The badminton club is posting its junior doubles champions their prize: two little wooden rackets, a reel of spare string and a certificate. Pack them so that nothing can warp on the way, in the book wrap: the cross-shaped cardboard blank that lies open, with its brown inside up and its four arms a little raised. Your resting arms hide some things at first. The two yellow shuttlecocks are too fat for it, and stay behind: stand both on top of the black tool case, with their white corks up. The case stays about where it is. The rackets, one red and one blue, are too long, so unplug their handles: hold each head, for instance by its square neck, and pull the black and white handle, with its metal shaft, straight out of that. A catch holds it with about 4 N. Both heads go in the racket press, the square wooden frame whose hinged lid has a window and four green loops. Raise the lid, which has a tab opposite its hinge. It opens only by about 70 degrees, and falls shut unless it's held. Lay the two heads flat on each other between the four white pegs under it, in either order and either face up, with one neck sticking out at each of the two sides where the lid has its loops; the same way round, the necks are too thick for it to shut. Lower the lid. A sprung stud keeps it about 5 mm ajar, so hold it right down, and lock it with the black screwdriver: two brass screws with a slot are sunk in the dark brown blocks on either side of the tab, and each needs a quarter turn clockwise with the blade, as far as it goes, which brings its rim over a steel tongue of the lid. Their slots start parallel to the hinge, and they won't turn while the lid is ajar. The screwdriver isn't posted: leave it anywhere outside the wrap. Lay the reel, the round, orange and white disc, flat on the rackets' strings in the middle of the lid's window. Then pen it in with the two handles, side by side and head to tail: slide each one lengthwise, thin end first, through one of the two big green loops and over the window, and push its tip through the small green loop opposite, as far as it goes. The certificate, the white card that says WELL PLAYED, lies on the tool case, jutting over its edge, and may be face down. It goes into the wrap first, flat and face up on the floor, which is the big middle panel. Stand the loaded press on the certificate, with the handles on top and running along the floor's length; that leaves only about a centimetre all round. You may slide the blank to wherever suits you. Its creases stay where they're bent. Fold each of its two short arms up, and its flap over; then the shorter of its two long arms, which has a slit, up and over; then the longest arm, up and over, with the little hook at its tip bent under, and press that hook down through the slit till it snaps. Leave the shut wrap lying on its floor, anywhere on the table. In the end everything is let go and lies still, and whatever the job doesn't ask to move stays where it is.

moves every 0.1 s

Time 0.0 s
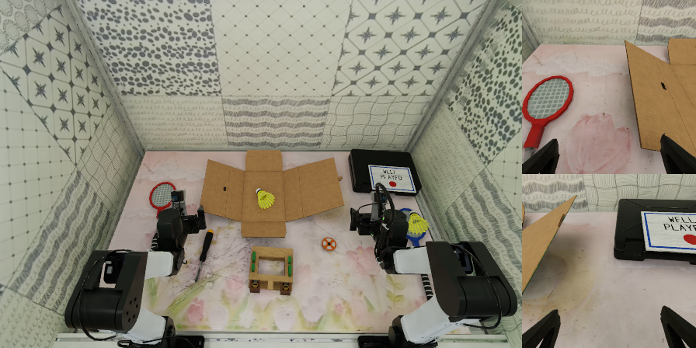C550 R587699381497542590600501503092 L437694381498540591600498503092

R500519471478501500500 L501520473478500500500
R501539442456502500500 L501539445457501500500
R501507438455502500500 L502508442456501500500
R501473446461503500500 L503474449462501500500
R500451449466503499500 L505454452466501500500
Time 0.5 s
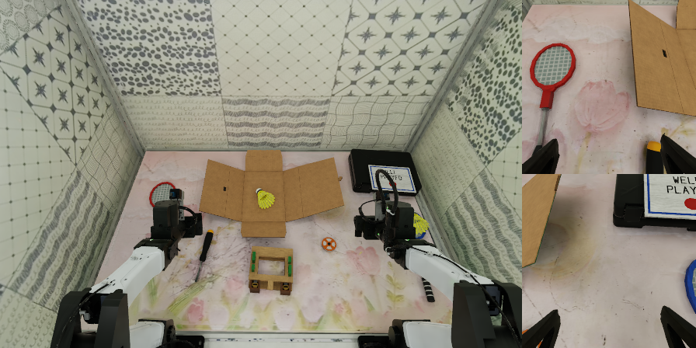C550 R587693370497568573600502502092 L437689370498566575600500503092

R499446447467503499500 L506450450466501500500
R499450447467503499500 L506453450467501500500
R500450450468503498500 L505452453469501500500
R499444459473502498500 L506447462473501500500
R498441468477502498500 L507444471476501500500
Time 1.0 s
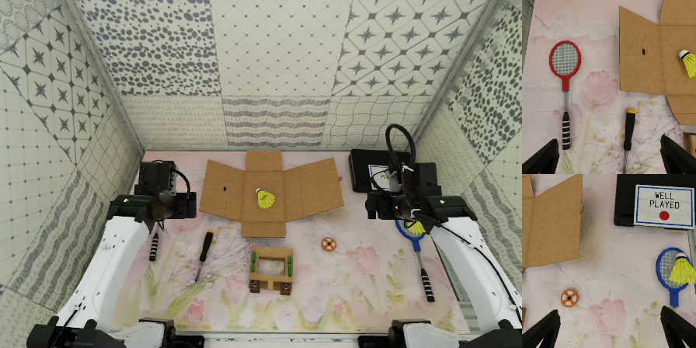C550 R585664362498581558600502501092 L439663363499581559600500501092

R499454472479502498500 L507455475479501500500
R500466473480502498500 L505466475481501501500
R501488474483502498500 L502487475484501501500
R502501477487502498500 L501499478488500501500
R502508481490502499500 L500506482491500500500
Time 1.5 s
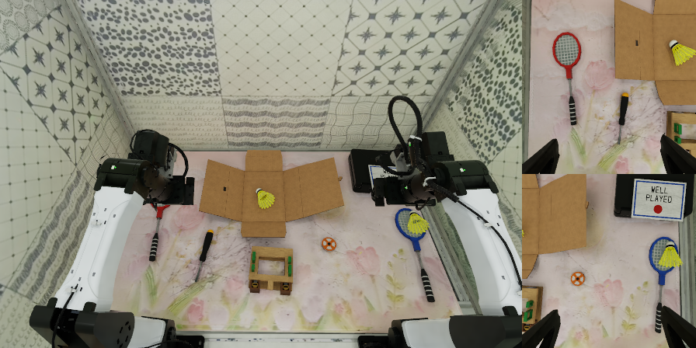C550 R584648358499589545600501501092 L441648360500589545600500500092

R503505487494502499500 L501504488494500500500
R502502492496502499500 L501501492497500500500
R502501494497501499500 L501500495
R502500496 L501499497
R501499498 L501499498
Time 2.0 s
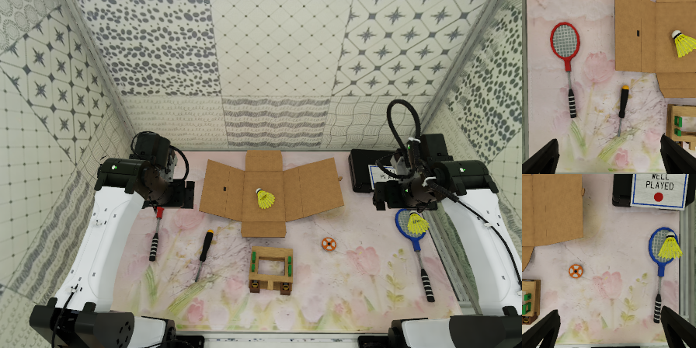C550 R585649355500591541600500500092 L441649357499591541600501500092

L500498499
L500498500
L500497501
L500498501
hold
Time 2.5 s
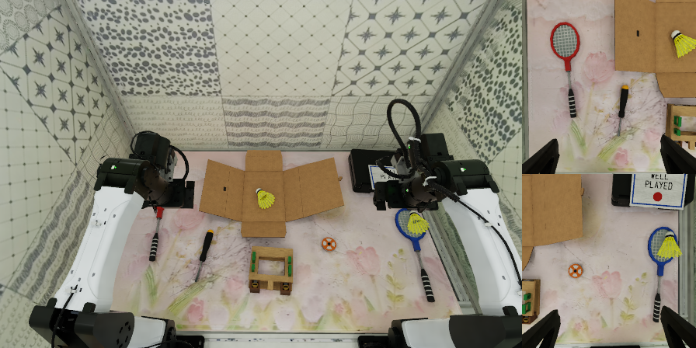C550 R585649355501591541600500500092 L441649357500591541600500500092

hold
hold
L503504514502494499493
L506508529504487498493
L506509530504487498500
L509515534502487499500
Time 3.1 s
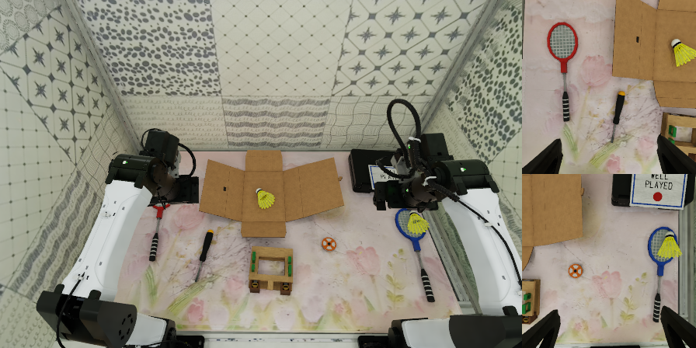C550 R585649355501591541600500500092 L444651362499591541600498508085

L512517534502488500500
L517520537501488500500
L519523538501488500500
L520522537501487501500
L520521535501487501500
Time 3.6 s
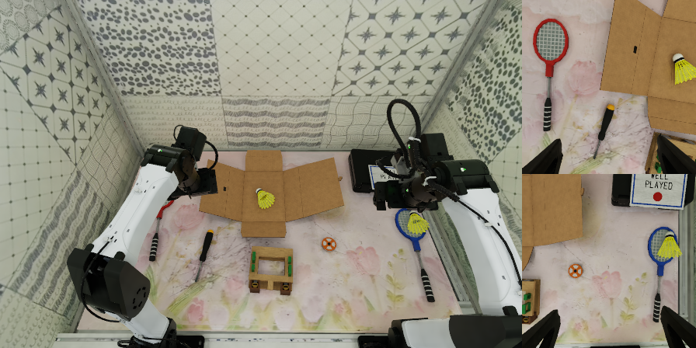C550 R585649355501591541600500500092 L453661374495592538598498519085

L522521534502488501500
L522523532502488502500
L523523530502488502500
L525523529502488502500
L526523527502487503500
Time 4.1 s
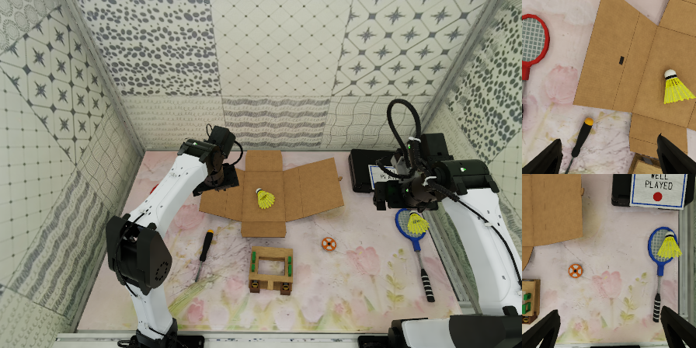C550 R585649355501591541600500500092 L465670385490593536596499529085

L526524525502488503500
L527525522502488503500
L527527519502488504500
L526526518502488504500
L528527516503489504500
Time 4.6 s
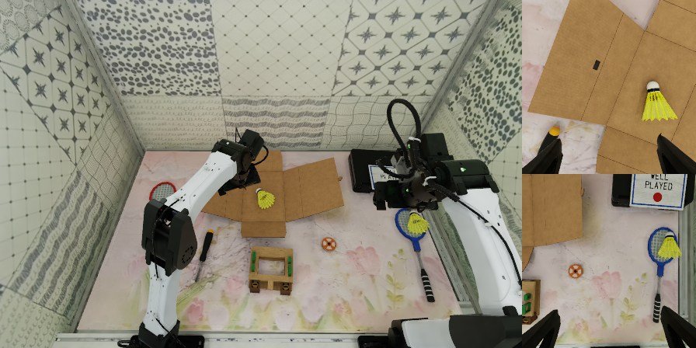C550 R585649355501591541600500500092 L479679393486592537592498539085

L527527512502490505500
L527528510502491505500
L517521507501492505500
L516522504501493505500
L516521502501494505500
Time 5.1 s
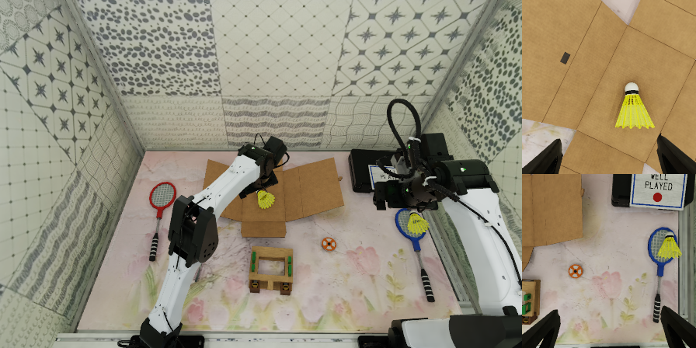C550 R585649355501591541600500500092 L492687397483591539589497546085

L518522503501495505500
L518523501500496506500
L510521500500496506500
L505518499500496506500
L501515498500496506500
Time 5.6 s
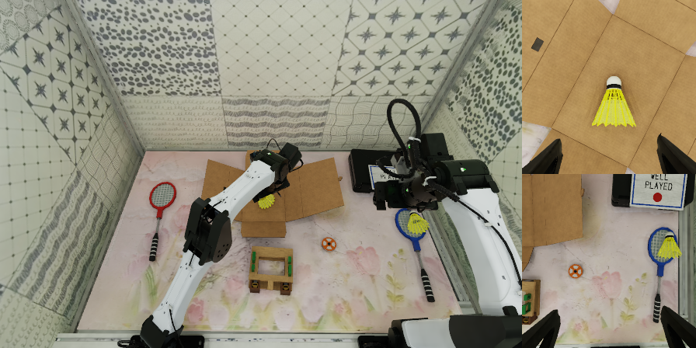C550 R585649355501591541600500500092 L501692398482590541588496548085

L502513500500497506500
L501514499500498506500
L500515498499498506500
L499516497499498506500
L500516498499498506500
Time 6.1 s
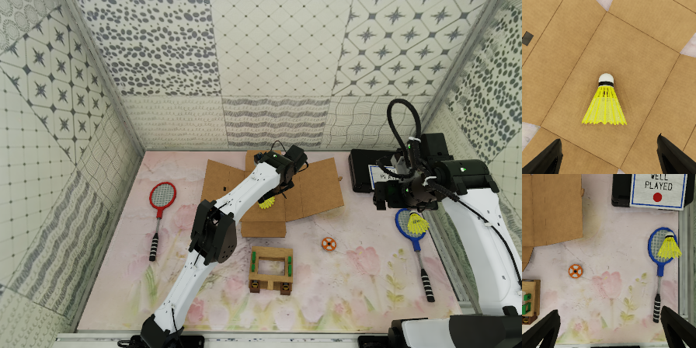C550 R585649355501591541600500500092 L505694398482589542587495549085

L499515498499498506500
L497512498499498506500
L494511498499499506500
L492510498498499506500
L492510498498499506500
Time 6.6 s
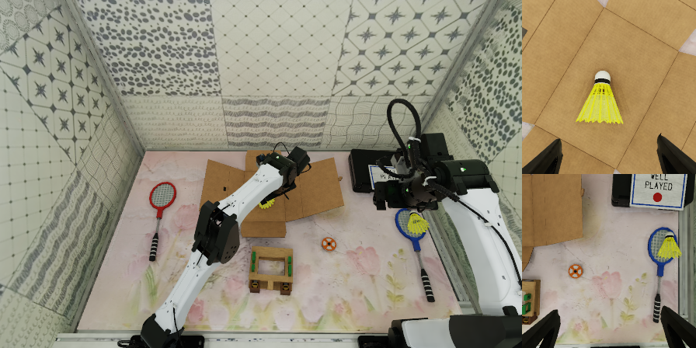C550 R585649355501591541600500500092 L506695398482589542587494550085

L492510498498499506500
L492510498498499506500
L492510498498499505500
L495506499499500504500
L497501500
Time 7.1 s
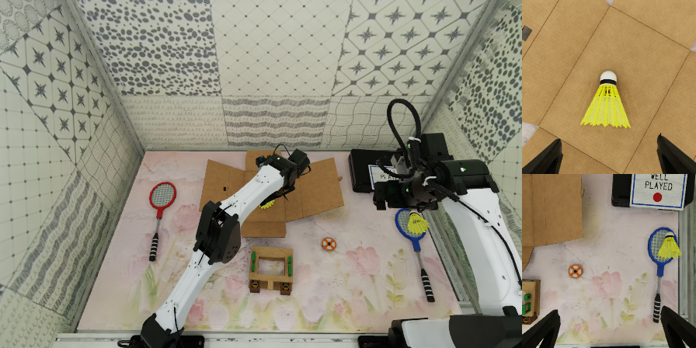C550 R585649355501591541600500500092 L505697398477588541586499550085

L498500500
hold
hold
hold
L504507510503503497500
L509512519506505495500
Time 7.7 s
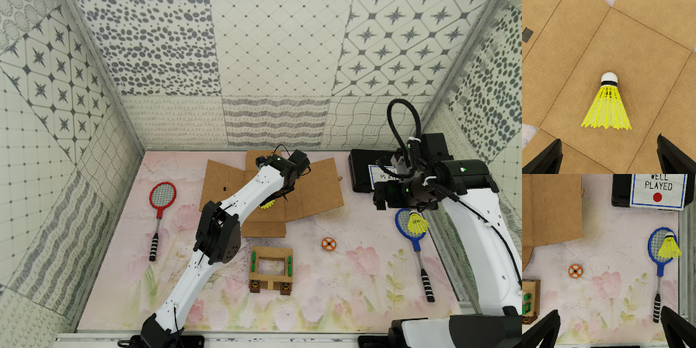C550 R585649355501591541600500500092 L505699398477588541587500550085

L502522518504505496500
L498516515503505496500
L493512513502503497500
L495499512503502496500
L499494512503501495500
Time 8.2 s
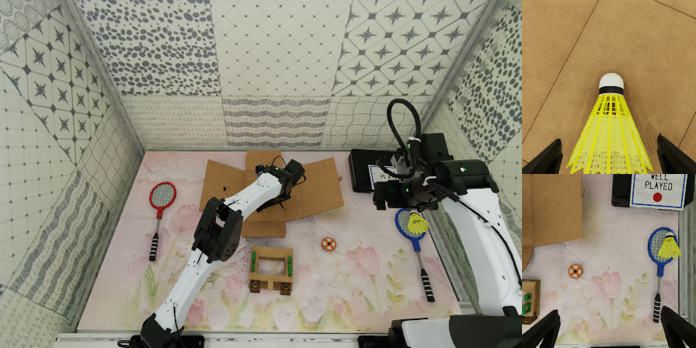C550 R585649355501591541600500500092 L502711400476588541588503547085

L500495510503501495500
L499498508502501496500
L497501507501501496500
L497500506500501496500
L498501506500501496500
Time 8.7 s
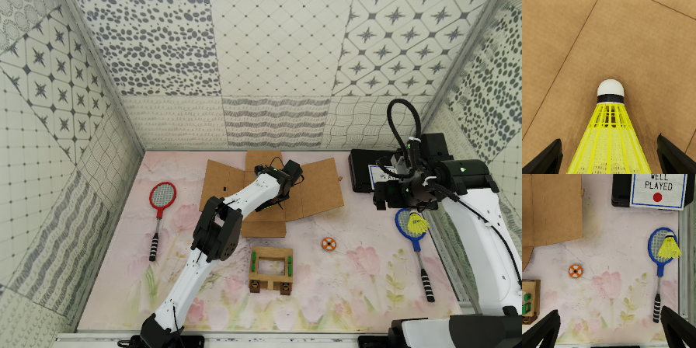C550 R585649355501591541600500500092 L502713401476588542589502546085

L498501506500501496500
L498504505500501497500
L498504504500501497500
L499502504500500497500
L500501504500500497500
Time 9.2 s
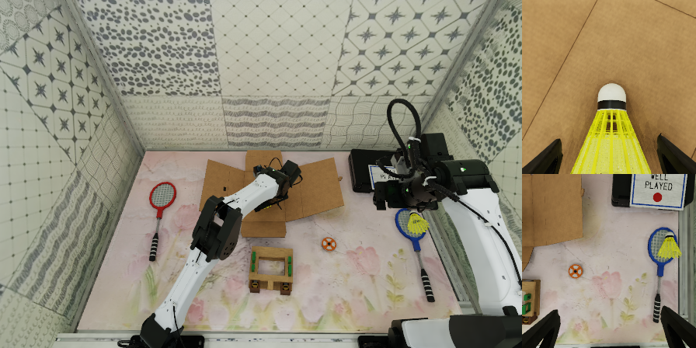C550 R585649355501591541600500500092 L501714402477588542589502546085

L500499504500500497500
L500499504500500497500
L500499504500500497500
L500499504500500497500
L501499503500501497500
L501499502
L502499501
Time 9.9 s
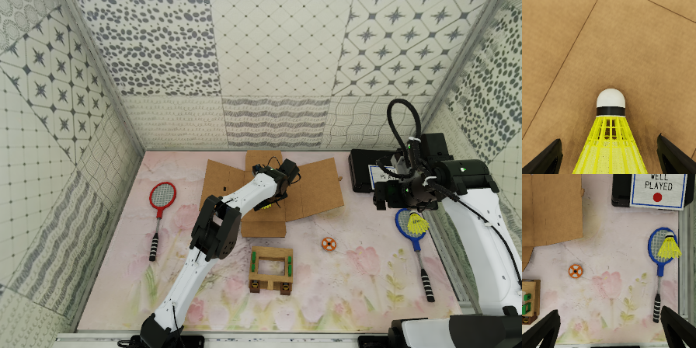C550 R585649355501591541600500500092 L501714404479588542589500546085

L502499499
L501498498
L500498499
L500498499
L500497499
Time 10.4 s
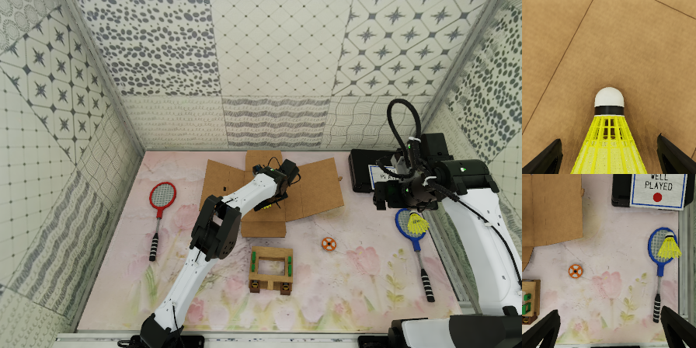C550 R585649355501591541600500500092 L501715403479589541589500545085

L500497500
L500496500
L501495501
L501495501
L501495501
L501495501
L501495501
L500495501
L500495501
L500496501
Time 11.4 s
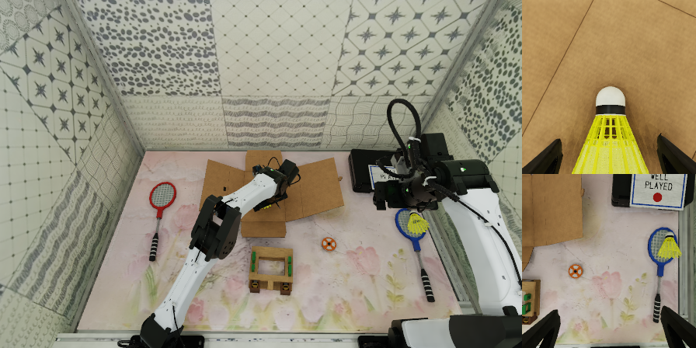C550 R585649355501591541600500500092 L501715403479589541589500545085

L500497500
L500499500500499500495
L500501500500499500495
L500501500500499500494
L500501500500499500494
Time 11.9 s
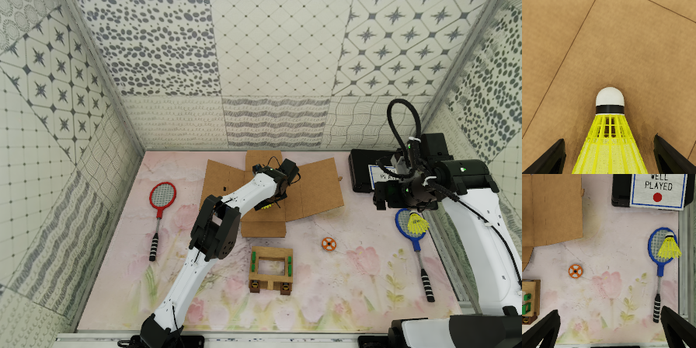C550 R585649355501591541600500500092 L501714403479588542589499545078

L500501500500500500494
L499501500500500500494
L499501500500500500494
L500501500500500500494
L500501500500500500494
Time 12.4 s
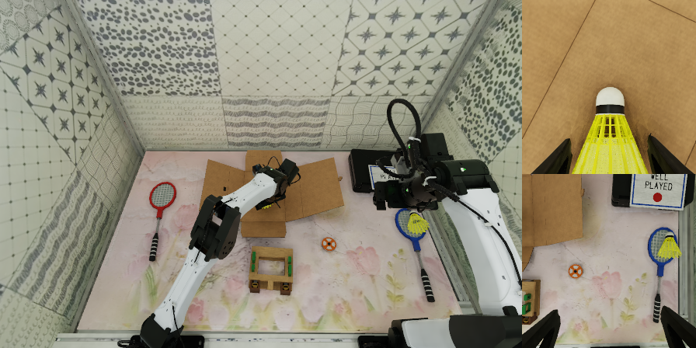C550 R585649355501591541600500500092 L501714403479588542589499545067

L500501500500500500494
L500501500500500500494
L500501500500500500494
L500501500500500500495
L500501500500500500495
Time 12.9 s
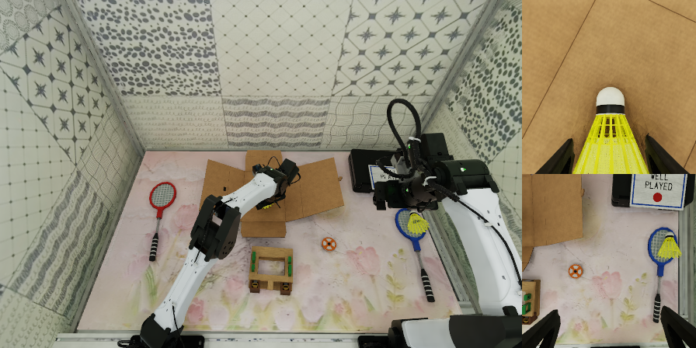C550 R585649355501591541600500500092 L501714403479588542589499545064

L500501500500500500507
hold
hold
hold
R477503511500495516460 L513482510504504495500
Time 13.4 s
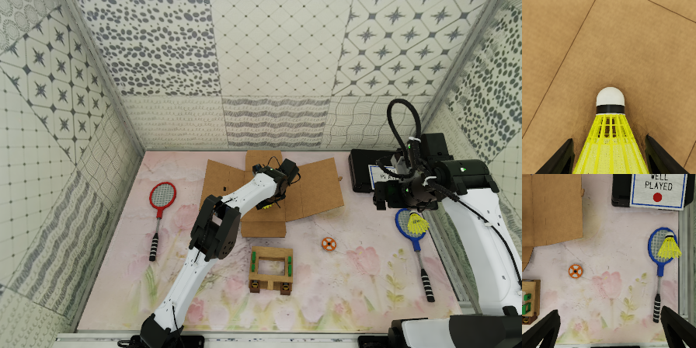C550 R584649355500591541600500500083 L501714403479588542589499545064

R453505523500490531460 L525464519508508490500
R440514535496488542476 L541444512513519483500
R438521542493488546500 L552430502517528478500
R440524544490490548500 L555431480520537478500
R441523543489490549500 L563435469523542477500
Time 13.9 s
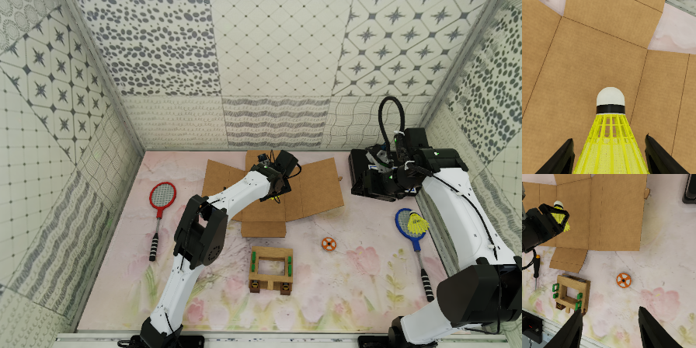C550 R566658369455584530589544508051 L510696401507583555595478522064

R441522541487490550500 L561452460523543480500
R443521540486491550500 L555464459523541483500
R447523539484492547500 L541478466518532487500
R450524539484493543500 L531484473514525490500
R459522531487493534500 L524485487510516492500
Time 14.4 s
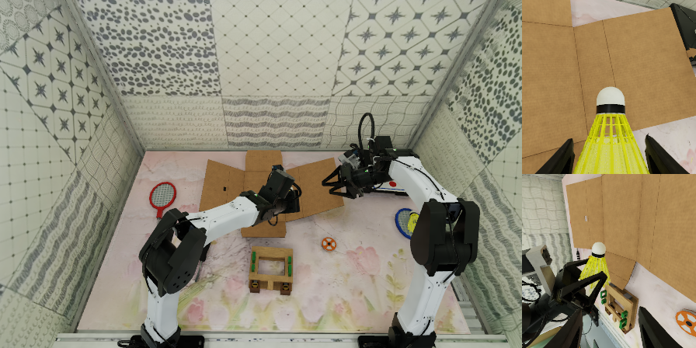C550 R550674385419558512558582499051 L522689385539571558592464482064

R466522522488494526500 L518486496508510494500
R477508510493496518500 L515487501506507495500
R487496504496498512500 L512490500504505496500
R493490500499499509500 L510492499503504497500
R495491499499499507500 L509493499503504497500
